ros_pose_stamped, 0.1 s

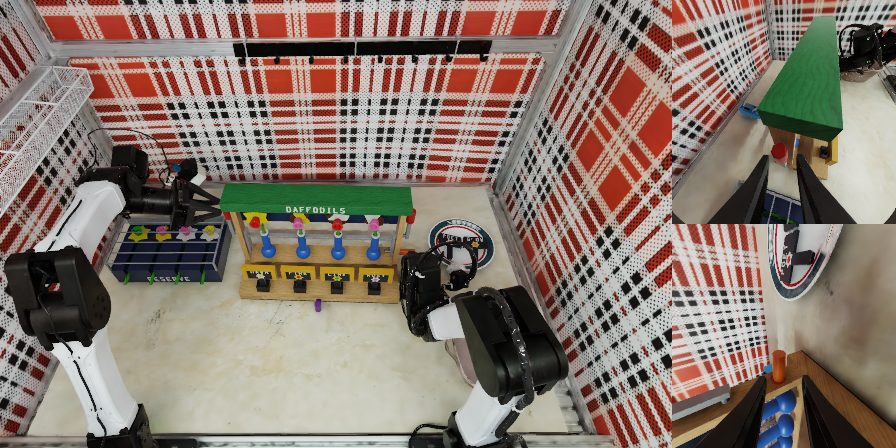R 408 -250 83, 89 -3 -46, -46 2 -89, 38. L 453 202 238, 26 -86 -45, -96 -27 -5, 30. Camera -130 -72 877, 64 1 -77, 0 -100 -1
right_pose: {position: {x: 0.4077, y: -0.2502, z: 0.0830}, orientation: {x: -0.593, y: 0.617, z: -0.373, w: 0.359}}
right_gripper: {position: 0.0379}
left_pose: {position: {x: 0.4533, y: 0.2016, z: 0.2376}, orientation: {x: 0.669, y: -0.526, z: 0.430, w: 0.302}}
left_gripper: {position: 0.0304}

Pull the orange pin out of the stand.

right_pose: {position: {x: 0.4250, y: -0.2537, z: 0.0798}, orientation: {x: -0.585, y: 0.614, z: -0.379, w: 0.371}}
right_gripper: {position: 0.0384}
left_pose: {position: {x: 0.4599, y: 0.1893, z: 0.2142}, orientation: {x: 0.680, y: -0.526, z: 0.403, w: 0.315}}
left_gripper: {position: 0.0296}
